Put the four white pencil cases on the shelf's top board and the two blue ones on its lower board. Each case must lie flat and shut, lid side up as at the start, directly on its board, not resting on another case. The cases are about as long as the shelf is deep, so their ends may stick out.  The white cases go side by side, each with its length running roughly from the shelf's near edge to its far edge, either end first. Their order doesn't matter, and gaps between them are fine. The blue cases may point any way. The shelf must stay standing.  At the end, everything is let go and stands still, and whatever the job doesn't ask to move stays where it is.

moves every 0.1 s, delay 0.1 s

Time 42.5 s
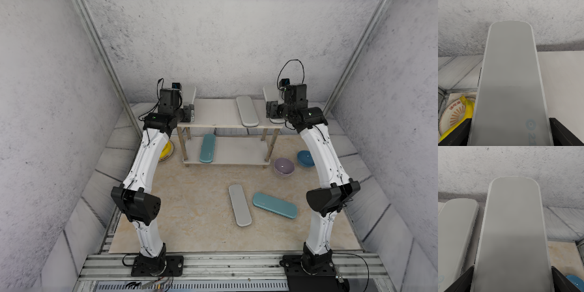C549 R564624420494549587600498508075 L462626417507548587600498493075

R496527510492497501490 L489521511494494503490
R496526510492497501490 L489522509494494503490
R496524509493497501490 L489522507494494503490
R496523509494498501490 L489522508494495503490
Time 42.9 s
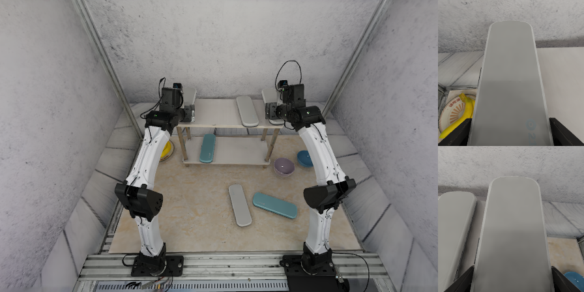C549 R564627421494552585600498508075 L462628418506551586600498494075

R496524509493498501490 L490523509494495503490
R496525509493498501490 L490522509494495502490
R496526509493498501490 L490520509495495502490
R496525508493498501490 L490517508496495502490
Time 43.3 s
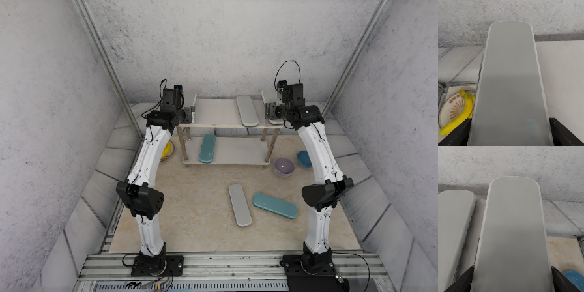C549 R564628422494554584600497508075 L462632418506555584600498494075

R496522508494498502490 L490515507497495502490
R496521508495498502490 L491513507497495502490
R496519508495498502490 L491513507497495502490
R496518508496498502490 L491513507497495503490
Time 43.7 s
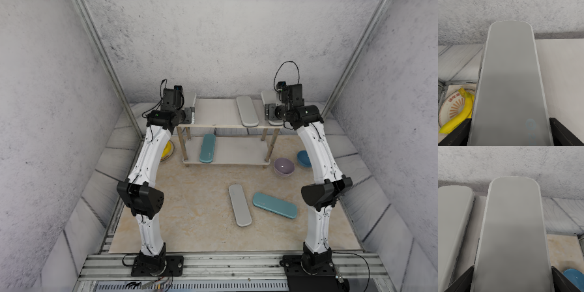C549 R564629422495555583600497508075 L462632418505555583600498495075

R496518508496498502490 L491513507497496503490
R497516507496498502490 L491512506498496502490
R497513506497499501490 L492507504499496502490
R498509504 L494502501500497502490
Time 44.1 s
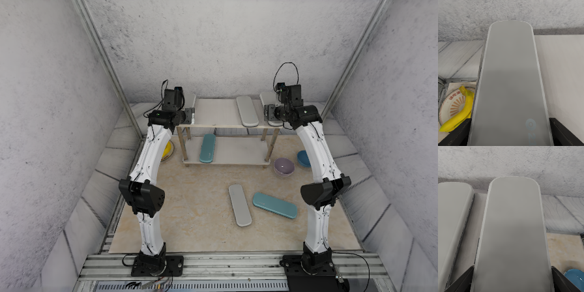C549 R564633423493558581600498510075 L460635420503557582600499497075

R499503501 L498501500
R500497498
R500496498
R500495498 L502501500
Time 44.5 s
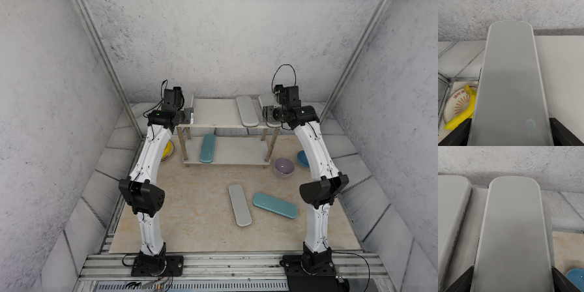C549 R563635424493559580599499510075 L459635420500557582600501499075

R501495498 L502501500
R500495498 L502501500
R500495498 L502501500
R500495498
R500496498
R500495498
R500496498
R500496498
R500496498
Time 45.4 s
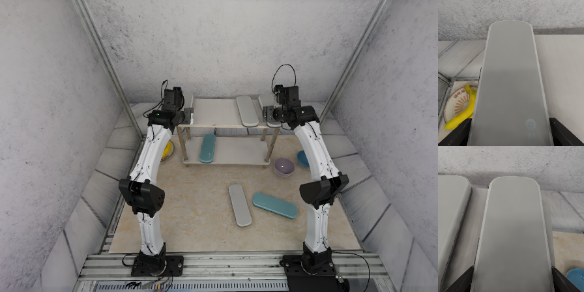C549 R563635424493559581600499510075 L459635420500557582600501499075

R500496499
R500497500
hold
hold
